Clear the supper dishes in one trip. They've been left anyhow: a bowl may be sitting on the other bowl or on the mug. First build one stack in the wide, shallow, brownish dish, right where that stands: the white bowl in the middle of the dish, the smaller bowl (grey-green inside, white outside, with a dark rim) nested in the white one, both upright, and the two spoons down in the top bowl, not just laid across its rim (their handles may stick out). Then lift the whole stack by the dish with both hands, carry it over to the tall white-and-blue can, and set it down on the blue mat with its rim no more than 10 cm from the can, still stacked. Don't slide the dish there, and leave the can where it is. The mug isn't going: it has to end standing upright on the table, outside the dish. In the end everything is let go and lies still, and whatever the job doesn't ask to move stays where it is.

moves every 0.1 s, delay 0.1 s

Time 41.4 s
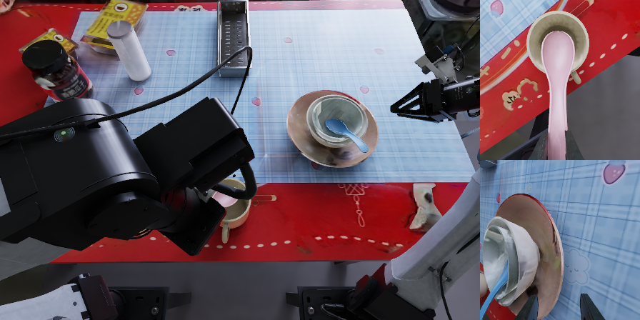C563 R586624341436573525577562518038 L483598275509599513582500442015

R499511505501499504500 L532480521506497496490
R500512504500499503500 L535494526505496497490
R500512503500498503500 L538502528505496496490
R500513502499498503500 L528499521504497497490
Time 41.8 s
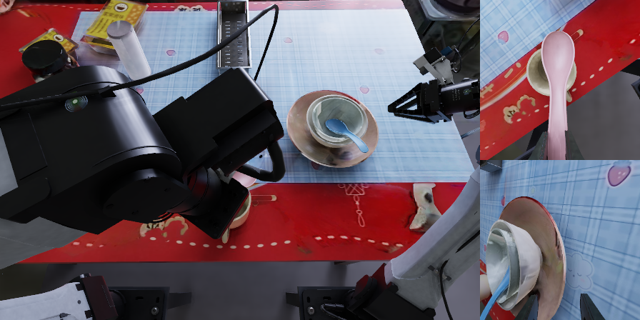C563 R585624342434570526575564518038 L492594282513597519583500444015

R501513503 L528498521504497497490
R501513503 L533498525504497496490
R500514502 L540501530505497496490
R500515501498499503500 L539504530504497497490
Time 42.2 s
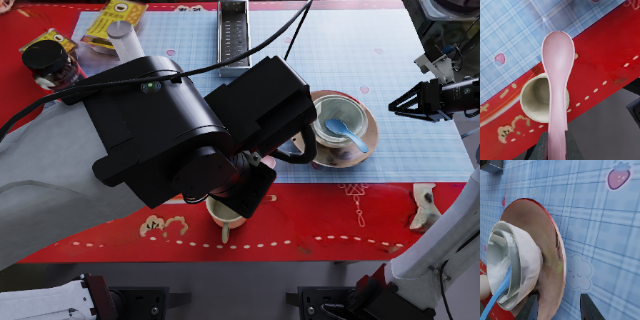C563 R585624343434570526575563519038 L501596289515596523583500445015

R500515501498499503500 L538503531504496496490
R500515501498499503500 L539502531505496496490
R500515501498499503500 L539502531505497496490
R500515501498499503500 L539504531505497496490
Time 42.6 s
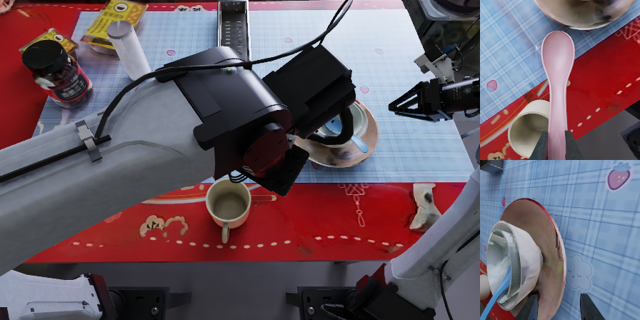C563 R585624343434570526575563519038 L512599297517595527584501446015

R500513501 L539504531504497496490
R500508501 L539504531504496496490
L539504532505496496490
L539505533505496496490
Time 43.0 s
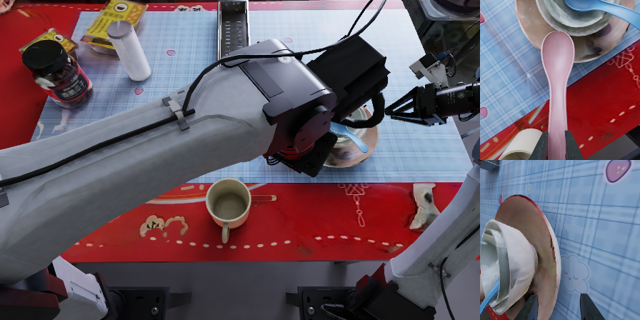C563 R585627343432569524573566518038 L525602307520593532585500447015

L538505531505497497490
L536504527504498497490
L532503523504499497490
L527501518504499497490
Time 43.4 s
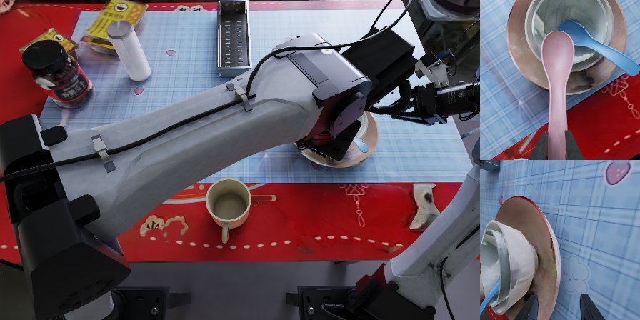C563 R585627343432569525574565519038 L534605315521591535585501447015

L521505515503499497490
L517508513503499498490
L514510511
L512509509
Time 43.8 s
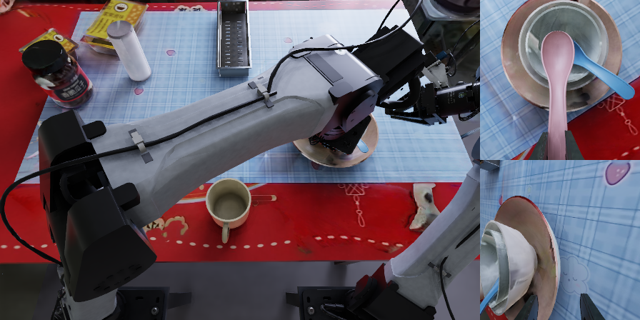C563 R585627343432569525573565519038 L539607318522590538585501448015

L512508509
L512506509
L512506509502499498490
L512507509
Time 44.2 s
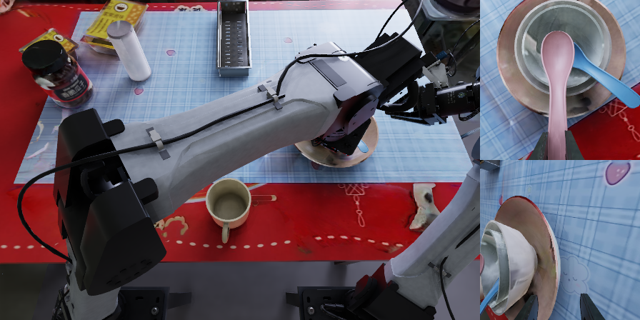C563 R585627343432569525573565519038 L540609319522590538585501448015

L510506507
L507507505
L507506505
L507504505
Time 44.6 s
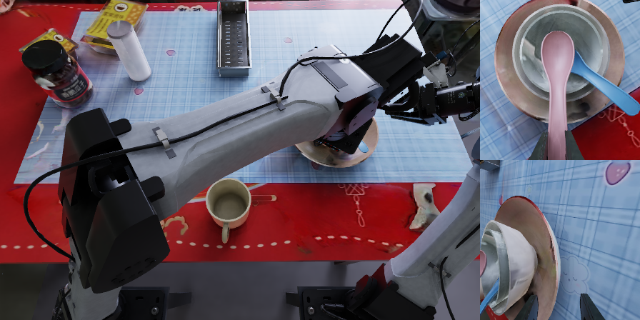C563 R585627343432569525573565519038 L541610320523589539585501448015

L507504504
L507504504
L507503504
L507503505
L507503504
L507504504
L507504504
L507503504
L507504504
L507504504
L507504504
L507504504
L507504504
L506502504
L504499502
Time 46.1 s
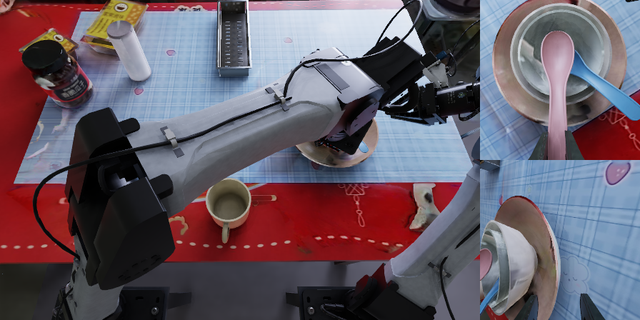C563 R585627343432569525573565519038 L542612321522589539586501448015

L503497501
L502496501
L502496501
L502496501
L502497501
L502497501
L502498501
L502497501
L501510499
L500523498499498500490
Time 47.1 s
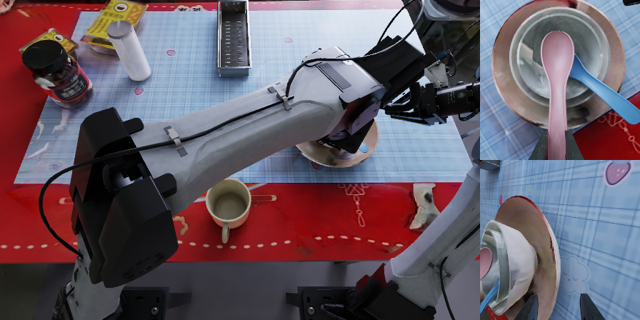C563 R585627343432569525573565519038 L543611322524588540586501448015

L498532496498498502490
L495536494497498503490
L496531495497498502490
L493528494497499503490
